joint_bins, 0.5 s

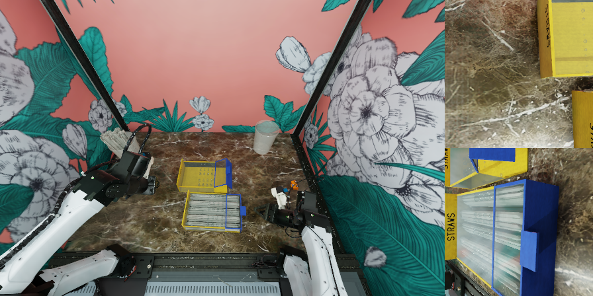R joints -17 47 27 -53 -53 3, 176 -218 118, 40 71 -58, -2 -62 -78, 45. L joints -26 66 65 -62 -8 -21, 252 210 204, 47 -7 -88, -5 -100 5, 34. Camera -52 -61 799, 64 -1 -77, 0 -100 1

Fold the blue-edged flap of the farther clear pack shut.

125 129 127 126 125 124 120 127 130 129 127 129 126 95
